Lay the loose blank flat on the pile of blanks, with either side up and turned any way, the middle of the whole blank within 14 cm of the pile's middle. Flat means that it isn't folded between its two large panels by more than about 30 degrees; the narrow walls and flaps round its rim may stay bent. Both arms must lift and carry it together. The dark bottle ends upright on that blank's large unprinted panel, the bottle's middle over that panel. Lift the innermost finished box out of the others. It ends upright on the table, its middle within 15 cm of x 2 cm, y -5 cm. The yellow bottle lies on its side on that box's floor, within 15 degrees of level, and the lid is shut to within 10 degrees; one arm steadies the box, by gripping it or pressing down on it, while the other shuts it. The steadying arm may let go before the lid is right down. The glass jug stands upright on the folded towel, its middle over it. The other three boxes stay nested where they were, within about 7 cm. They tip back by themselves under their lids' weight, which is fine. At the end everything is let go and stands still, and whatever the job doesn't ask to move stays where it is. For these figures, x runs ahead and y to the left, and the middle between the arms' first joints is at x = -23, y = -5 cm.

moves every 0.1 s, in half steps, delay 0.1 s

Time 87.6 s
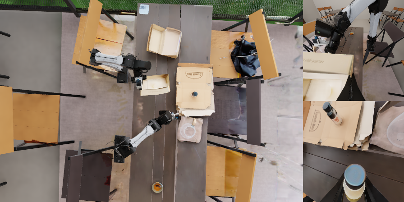C588 R530970241543585531515527405037 L476926278510539408400504491001

R480522374476534568490 L466572374500546506500
R472528390476528564490 L470592380502542506500
R468522408480522556490 L468600386500542502500
R460514442486512542490 L474596402498536498500
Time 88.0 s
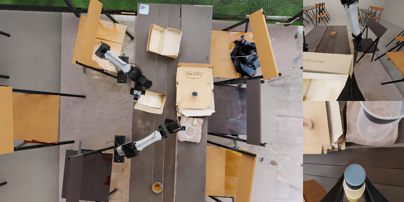C588 R534970223525595517490520402037 L468938257479541411403498523001

R462508468490506528490 L476590418494532496500
R466504486494500520490 L486582446494520496500
R474502494496500514490 L490580468494514496500
R480500496496500512490 L492576486494508496500
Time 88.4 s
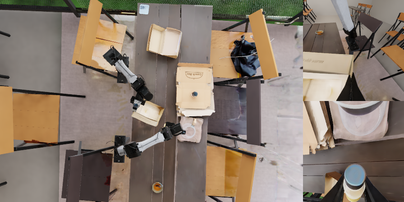C588 R532971218516598512484515402037 L464953245465541416407497537001

R484500496496500510490 L492576494496506498500
R486500498498498508490 L490556500
R488502498498498506490 L490536502
R492502500 L490518504
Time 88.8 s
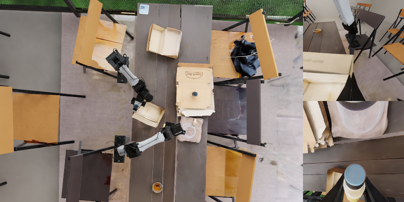C588 R530971218513599511483513402037 L465962243465540415408500539001

L486518506
L484522508502504504500
L484522508504504506500
L486520508504504506500
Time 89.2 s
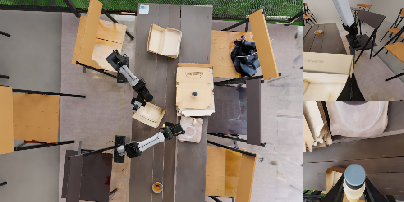C588 R530971217511599511483513402037 L465962243465539415408502539001

L490514506504502506500
L490514506504502506500
L492512506506500506500
L492512506506500506500
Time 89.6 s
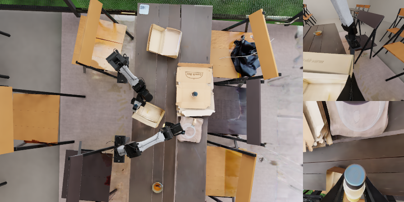C588 R530971218511599511483513402037 L464962243464538415408503540001

L494512506506500506500
L494512506506500506500
L496510506506498504500
L498510504506498504500
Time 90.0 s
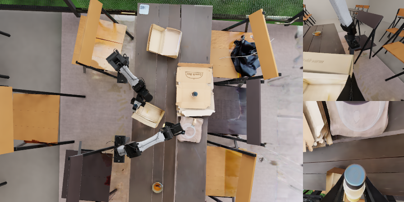C588 R530971218511599511483513402037 L464963243463538415409503541001

L500508504
L500508504
L502508504
L502508504
L502506504
L500506504
L502506504
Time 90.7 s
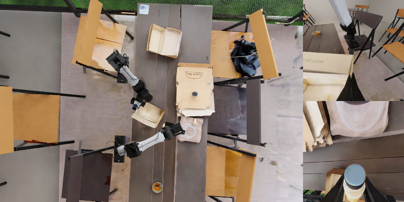C588 R530971218511599511483513402037 L463963243462538415409502541001

L502504502
L504500498
L506498496
L506494496
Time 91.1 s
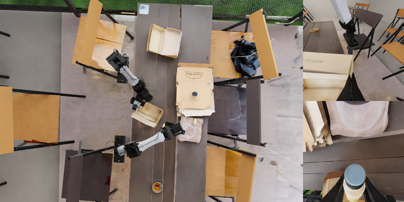C588 R530971218511599511483513402037 L463965244462540417409498541001

L506490494494500496500
L506484490490502494500
L506482490488502492500
L506482490490502492500
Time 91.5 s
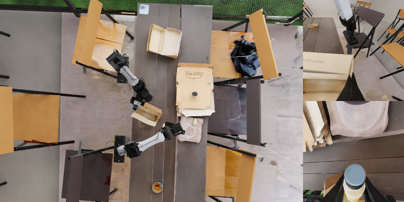C588 R530971218511599511483513402037 L463966245462542417408495539001

L506482492490502492500
L504482492490504492500
L504484494492504494500
L502486494494502496500
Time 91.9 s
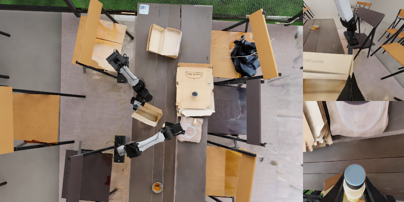C588 R530971218511599511483513402037 L463966244463541417408496539001

L500488496494502496500
L500490496494502496500
L500490498
L498492500
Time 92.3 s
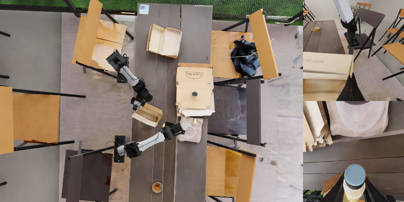C588 R530971218511599511483513402037 L464965244464540416408499539001

L498494500
L498496500
L500496500
hold
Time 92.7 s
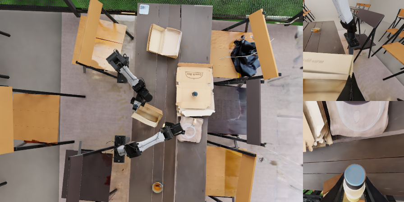C588 R530971218511599511483513402037 L463965244463540416408499540001

hold
hold
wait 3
R498480510496508504490
R496458520492516506490
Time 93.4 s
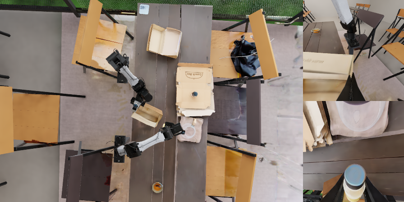C588 R530970218511599511483512402037 L463964244463539416408500540001

R474438542486526512490
R448436548480534520490
R418466538478534524490
R402496522480530526490
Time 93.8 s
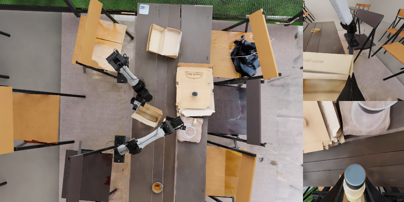C588 R529959229511599509477512403037 L463964244463539416408500540001

R396516508480528526490
R428512496484524516490
R434502502488520510490
R432496510490520508490
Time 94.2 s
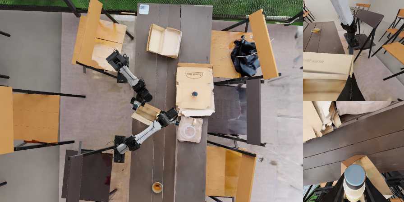C588 R515961236500600502468501405037 L463964244463539416408500540001

R420492518492520508490
R436488512494516506490
R442508506496516510490
R446530506498516516490
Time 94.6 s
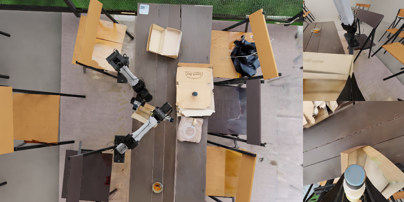C588 R505962241496600499464498407037 L463964244463539416408500540001

R456532502498516514490
R472546506502512514490
R486560506506510516490
R492556500504508514490
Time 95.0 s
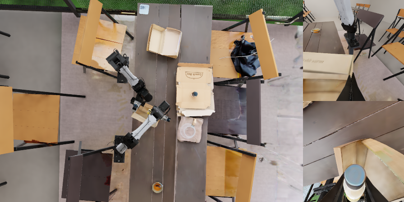C588 R500968242489599499461495408037 L463964244463539416408500540001

R496566500502506512490
R502574498502506512490
R502586496500504510490
R502586494498504508490
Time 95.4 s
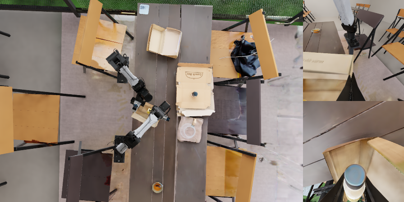C588 R499976243484599502460495409037 L463964244463539416408500540001

R502562494
R502552496
R502548494
R500552490
